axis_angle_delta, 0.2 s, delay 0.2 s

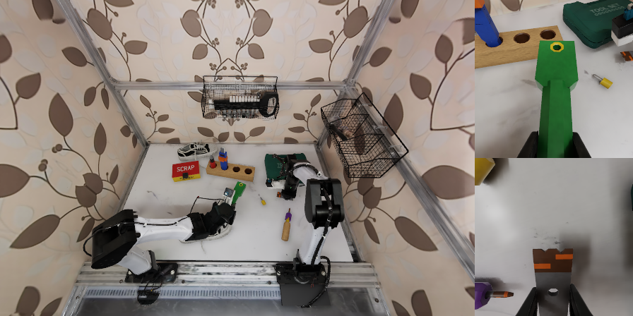R 340 -295 42, -2 0 -100, 96 -30 -1, 29. L 254 -16 122, 75 -36 -55, -43 -90 1, 28. Camera -123 -57 912, 63 1 -77, 1 -100 -1

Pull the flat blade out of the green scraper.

right position: 0.0 -0.1 1.3; rotation: -0.12 -0.99 -0.03 0.9; gripper: 0.0
left position: 0.0 0.0 0.0; rotation: 0.38 0.64 -0.67 0.1; gripper: 0.0
